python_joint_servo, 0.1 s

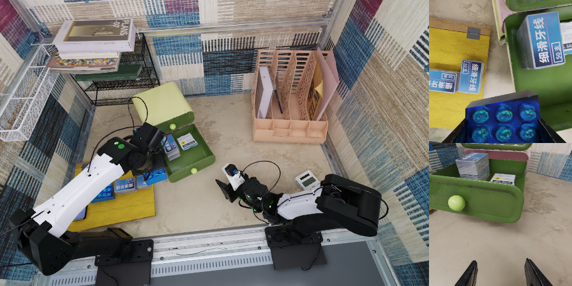R joints 57 72 6 48 18 5, 216 -72 99, 74 59 -32, 62 -78 0, 50. L joints -37 74 69 -65 -16 -48, 250 177 195, 40 2 -91, 22 -97 7, 66. Camera -150 -21 901, 55 -3 -84, -10 -100 -2
right.servo_j([0.992, 1.264, 0.097, 0.835, 0.310, 0.092])
right.gripper.move(0.050)
left.servo_j([-0.638, 1.298, 1.205, -1.137, -0.280, -0.831])
left.gripper.move(0.066)

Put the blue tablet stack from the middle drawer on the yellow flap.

left.servo_j([-0.559, 1.101, 1.047, -1.103, -0.235, -0.676])
left.gripper.move(0.025)
